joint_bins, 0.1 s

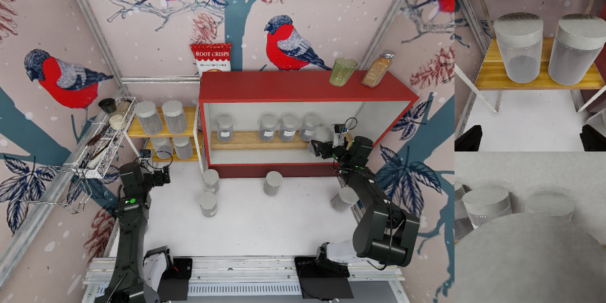R joints -18 83 58 8 -32 -10, 448 -359 282, 94 25 -25, 26 -97 2, 80. L joints 16 52 44 -19 14 7, 322 354 257, 90 0 -44, 0 -100 0, 92. Camera -123 66 883, 65 0 -76, -1 -100 0

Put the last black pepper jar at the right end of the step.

124 132 133 127 131 129 205 128 128 128 128 128 128 255
